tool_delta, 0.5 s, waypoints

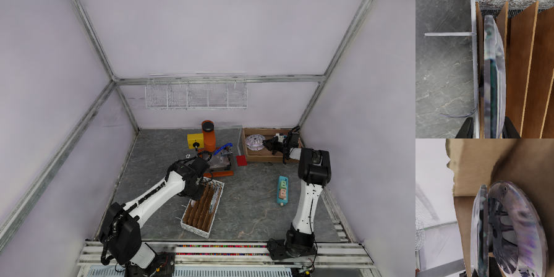R 334 826 690, -69 35 63, 25 94 -25, 6. L -80 761 322, 3 99 11, 94 1 -34, 26. Camera 882, -1 75 66, 100 2 0

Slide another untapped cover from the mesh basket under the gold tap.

R502499501500501500494 L500500500500500500496
